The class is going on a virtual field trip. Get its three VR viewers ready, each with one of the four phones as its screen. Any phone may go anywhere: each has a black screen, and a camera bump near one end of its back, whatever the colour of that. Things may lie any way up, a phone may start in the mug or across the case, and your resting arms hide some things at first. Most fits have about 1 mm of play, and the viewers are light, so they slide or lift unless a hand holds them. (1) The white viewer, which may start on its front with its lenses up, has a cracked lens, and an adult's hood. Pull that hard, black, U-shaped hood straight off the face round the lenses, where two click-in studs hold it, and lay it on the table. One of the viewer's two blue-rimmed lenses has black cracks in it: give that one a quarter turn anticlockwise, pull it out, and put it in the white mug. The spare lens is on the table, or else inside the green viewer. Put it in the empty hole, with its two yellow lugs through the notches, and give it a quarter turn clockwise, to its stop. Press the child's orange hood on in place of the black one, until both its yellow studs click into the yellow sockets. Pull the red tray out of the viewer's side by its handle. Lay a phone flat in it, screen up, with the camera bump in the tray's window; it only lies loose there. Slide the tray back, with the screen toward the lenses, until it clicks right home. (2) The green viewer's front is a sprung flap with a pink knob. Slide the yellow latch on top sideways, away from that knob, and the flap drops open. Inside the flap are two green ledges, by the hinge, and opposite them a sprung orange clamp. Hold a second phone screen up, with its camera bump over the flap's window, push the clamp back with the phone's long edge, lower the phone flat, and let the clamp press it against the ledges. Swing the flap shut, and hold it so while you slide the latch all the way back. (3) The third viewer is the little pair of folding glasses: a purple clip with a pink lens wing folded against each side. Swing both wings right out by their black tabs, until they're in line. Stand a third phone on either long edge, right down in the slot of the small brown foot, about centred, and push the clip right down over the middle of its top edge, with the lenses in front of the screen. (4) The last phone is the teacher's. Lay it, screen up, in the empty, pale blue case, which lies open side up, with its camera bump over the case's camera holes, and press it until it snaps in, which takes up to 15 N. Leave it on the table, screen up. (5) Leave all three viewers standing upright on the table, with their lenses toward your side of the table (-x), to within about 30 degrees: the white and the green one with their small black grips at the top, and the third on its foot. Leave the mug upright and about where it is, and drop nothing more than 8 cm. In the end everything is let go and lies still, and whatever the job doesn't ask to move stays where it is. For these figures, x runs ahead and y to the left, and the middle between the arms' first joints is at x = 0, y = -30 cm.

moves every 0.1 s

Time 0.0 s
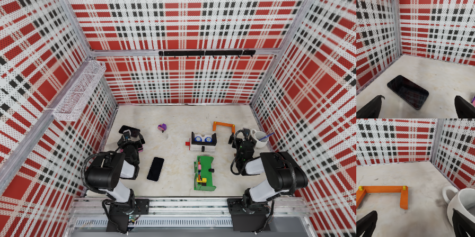C551 R599697375530521593595492471096 L426689372469506595595496531097

R497510491487497501500 L503513495487503499500
R493519482473493502500 L507525490473506499500
R491508476467491504500 L510519485468509498500
R490501475464489504500 L512515483465511498500
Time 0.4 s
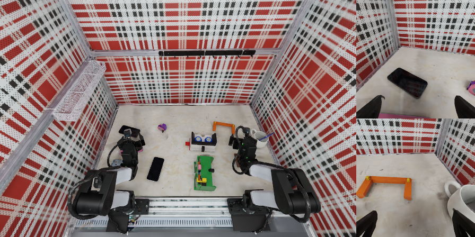C551 R597694372524536590597490478096 L428689370474520595597500526097

R490501471461489504500 L511515481462511497500
R489506465457488505500 L512517477459511497500
R488506461454488505500 L512516474457512496500
R489501458454487506500 L512512471457513496500
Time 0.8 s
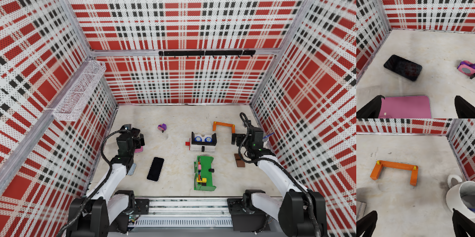C551 R595687368513563577599489492096 L431686367485549586599504515097

R488496457454486506500 L512507468456513497500
R488496455452486507500 L513503465456514497500
R488496457453486507500 L514503464455515497500
R489494460456487506500 L513502461454515497500
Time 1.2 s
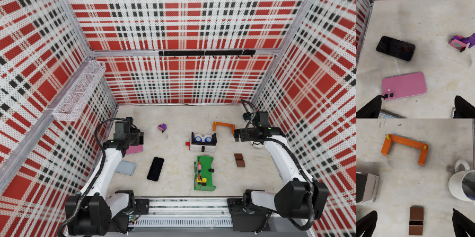C551 R592680363502587549600494508096 L434682363495578563600505502097

R492495470468490505500 L512499464456514497500
R495496480478494503500 L511496468458514497500
R498499482486497502500 L507495477470510498500
R499500486491498501500 L504494485480507498500
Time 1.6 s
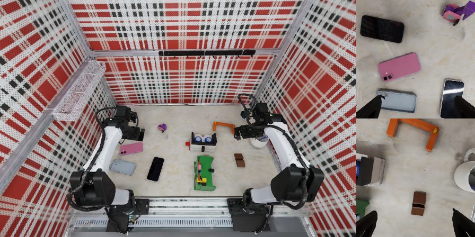C551 R591678360497595532599498515096 L437680360502594535599501489097

R499501488494499501500 L501496485488504499500
R500500491495499501500 L500496489493502499500
R500500493496500501500 L500498490495501499500
R500499494497500501500 L500498492496501499500
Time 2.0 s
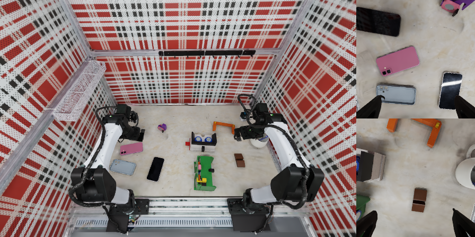C551 R591678358497596529599498515096 L437679358503596529599500487097

R500500496 L499497494497501499500
R500500497 L499497496
L500498497
L500499498
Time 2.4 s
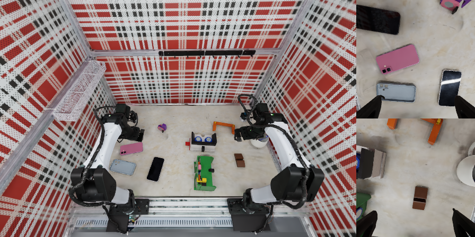C551 R591678357496596527599499515096 L437678357504596527599500487097

hold
hold
hold
hold
L492505513502487500500
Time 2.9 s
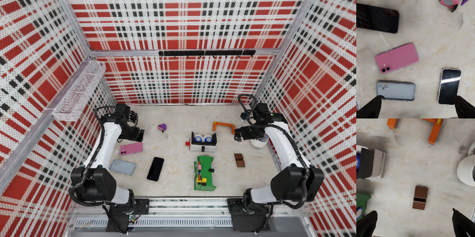C551 R591678357496596527599499515096 L437679357504597526599499487097

L484510526503474500500
L477518537502462499500
L473522543502456499500
L472523543502453499500
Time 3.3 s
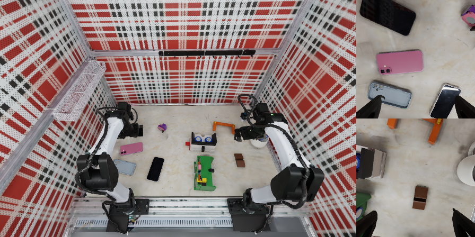C551 R591678357496596527599499515096 L432686366499597523598497517097

L472523542502453500500
L473523538501452500500
L473524534499452501500
L473524533499452501500
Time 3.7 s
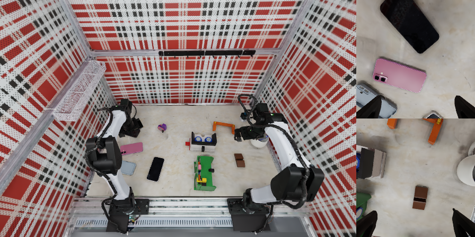C551 R591678357496596527599499515096 L426694378491598517582497557097

L473525532498453501500
L473525530497453501500
L473526528496453501500
L474527527497458501500
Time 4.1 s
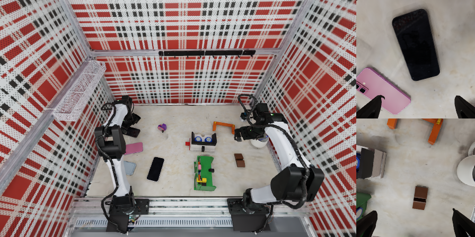C551 R591678357496596527599499515096 L418703392487598512551497586097

L475528526498463502500
L482524514498476502500
L488520504498487503500
L493512494497494503500
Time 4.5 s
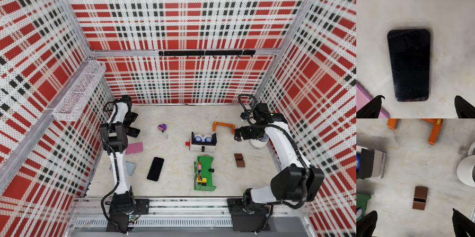C551 R591678357496596527599499515096 L414709400485598509532496595097

L495506494498497503500
L495506493497497503500
L495506493497497503500
L495506493497497503500
L495506493497497503500
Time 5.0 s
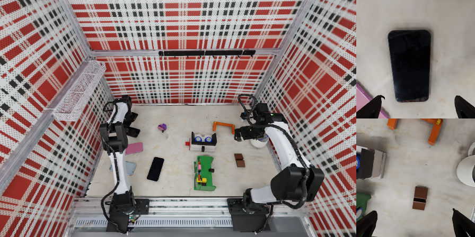C551 R591678357496596527599499515096 L414710399484598509531496595097

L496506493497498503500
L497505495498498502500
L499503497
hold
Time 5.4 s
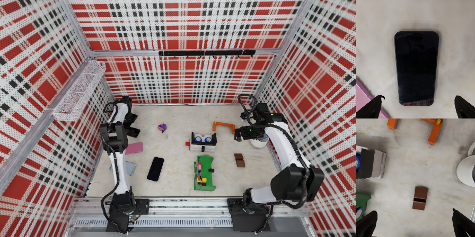C551 R591678357496596527599499515096 L413711398482598506529499596097

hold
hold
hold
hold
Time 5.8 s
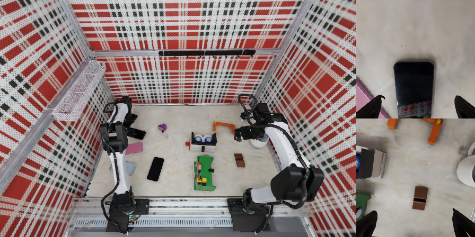C551 R591678357496596527599499515096 L413711398482598506529499596097

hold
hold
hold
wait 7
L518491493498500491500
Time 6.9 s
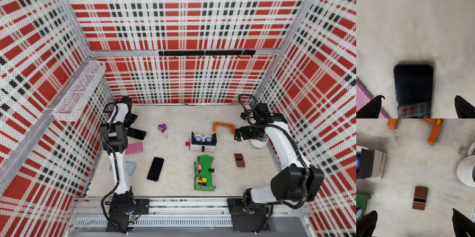C551 R591678357496596527599499515096 L413711398482598506529499596097

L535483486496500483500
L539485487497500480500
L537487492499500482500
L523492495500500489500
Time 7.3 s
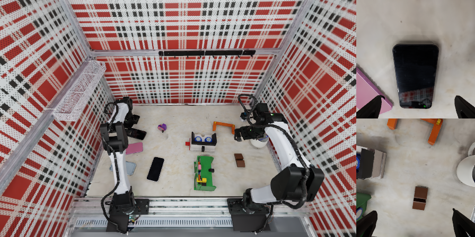C551 R591678357496596527599499515096 L420712395496600502528499596097

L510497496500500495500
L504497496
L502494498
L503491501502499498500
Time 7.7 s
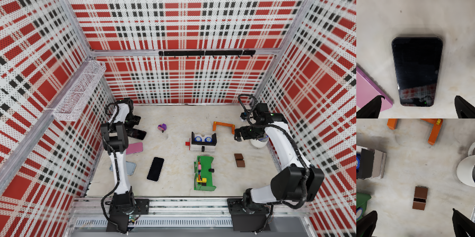C551 R591678357496596527599499515096 L422713394498600500528500596097

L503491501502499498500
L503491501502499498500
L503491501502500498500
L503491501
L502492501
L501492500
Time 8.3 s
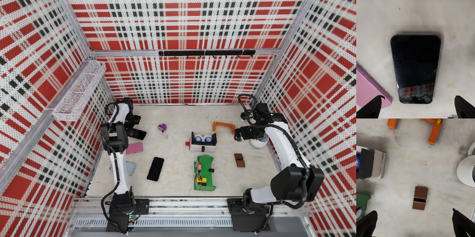C551 R591678357496596527599499515096 L422712394500600501528499596097

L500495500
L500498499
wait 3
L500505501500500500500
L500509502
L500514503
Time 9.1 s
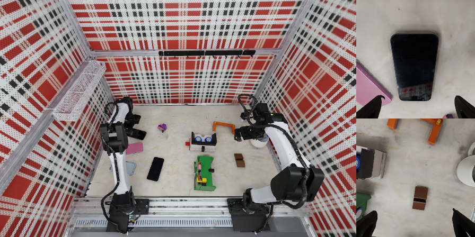C551 R591678357496596527599499515096 L423711394500600502528498596097

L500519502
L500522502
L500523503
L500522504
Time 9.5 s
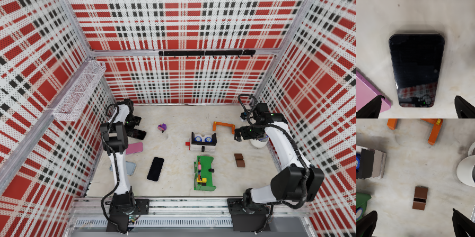C551 R591678357496596527599499515096 L423715394500600502528498596097

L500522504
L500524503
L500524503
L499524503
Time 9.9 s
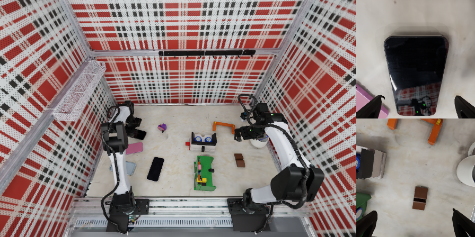C551 R591678357496596527599499515096 L423718394500600503528497596097

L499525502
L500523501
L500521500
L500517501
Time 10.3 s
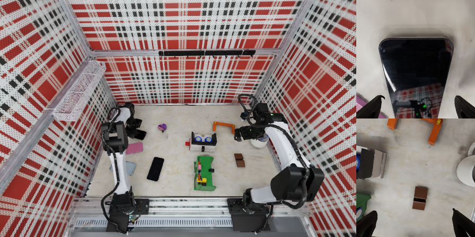C551 R591678357496596527599499515096 L423721394500600503528497596097

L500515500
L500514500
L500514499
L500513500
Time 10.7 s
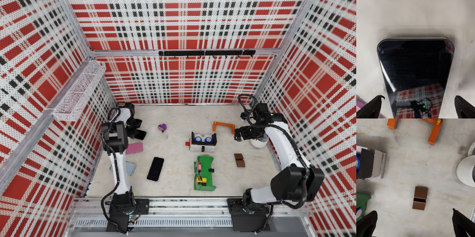C551 R591678357496596527599499515096 L423722394500600504528496596097

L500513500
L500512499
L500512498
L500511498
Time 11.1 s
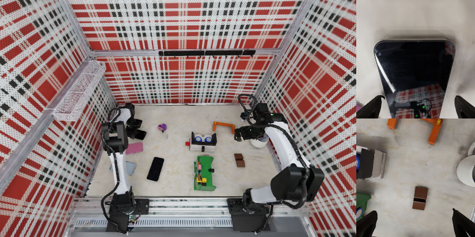C551 R591678357496596527599499515096 L423723394500600504528496596097

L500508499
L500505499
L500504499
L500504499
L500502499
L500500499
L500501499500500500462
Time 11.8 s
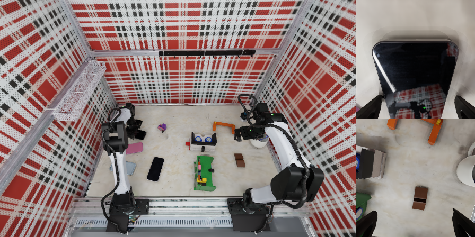C551 R591678357496596527599499515096 L423724394500600504528496596087

L500500499500500500462
L500500500500500500481
L500500499500500500489
L500500499500500500489
L500500499500500500489
L498487496
L496474493498499500490
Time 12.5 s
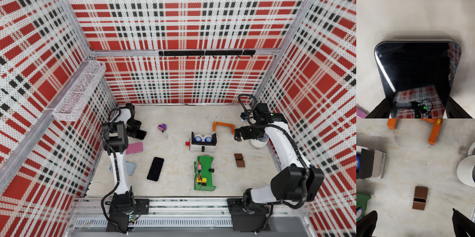C551 R591678357496596527599499515096 L423724394500600503528497596071

L496465482501499501490
L496457471505499501490
L495458452507499502490
L493459444508498502490
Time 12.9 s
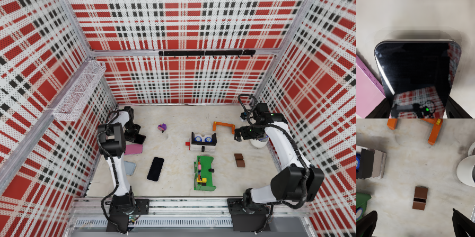C551 R591678357496596527599499515096 L424720379501600499527501596071

L491465440508498502490
L492474439507498502490
L493479435504499502490
L494481433503500502490
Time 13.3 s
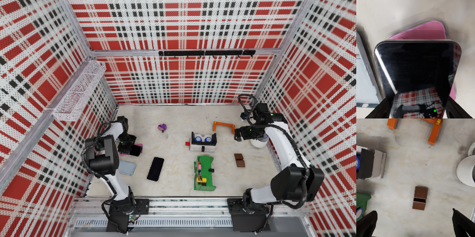C551 R591678357496596527599499515096 L422715355501600498522501597071

L493482437504500502490
L492484439505500502490
L492493454505500502490
L494503467504501502490
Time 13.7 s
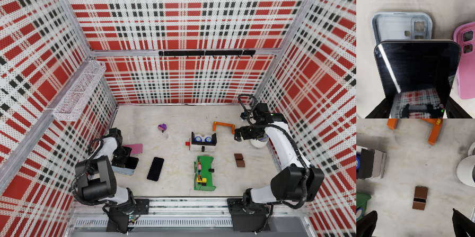C551 R591678357496596527599499515096 L421713334501600500519500598071

L497507483502502501490
L498507493
L497500502503502502490
L496496504504502502490
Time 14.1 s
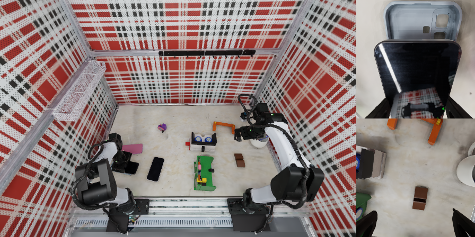C551 R591678357496596527599499515096 L421717330501600499519501598071

L496494504503501502490
L497494503503501502490
L497494502503501501490
L497494502502502501490
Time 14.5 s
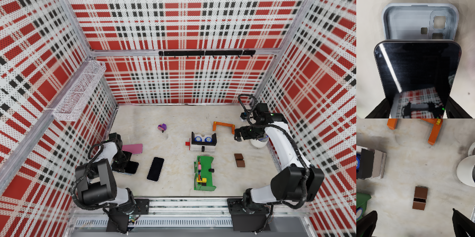C551 R591678357496596527599499515096 L421717331501600499519500598071

L497494502502501501490
L498495502
L498496501
L498497501
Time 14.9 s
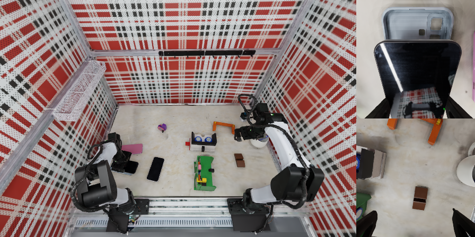C551 R591678357496596527599499515096 L421716331500600501520499598071

L499498501
hold
hold
hold
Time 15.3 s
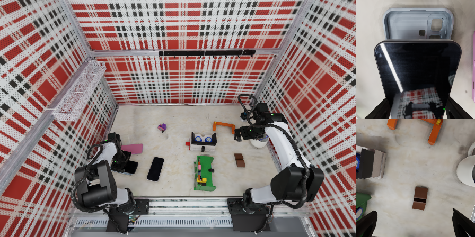C551 R591678357496596527599499515096 L420716331500600501520499598071

hold
hold
hold
hold
L493504503501501500490
